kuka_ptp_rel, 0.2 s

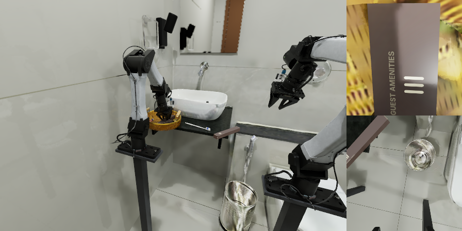R joints 14 63 70 -72 -7 8, 228 -230 225, 37 22 -90, 17 -97 -17, 39. L joints 5 96 52 -31 5 11, 326 324 23, 26 -6 -96, -13 -99 2, 40. Camera -502 -73 429, 86 36 -38, 39 -92 0

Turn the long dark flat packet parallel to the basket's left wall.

R: GRIP(39.9)
L: PTP_REL {A1 0.05, A2 -0.04, A3 0.13, A4 -0.02, A5 -0.01, A6 0.00}
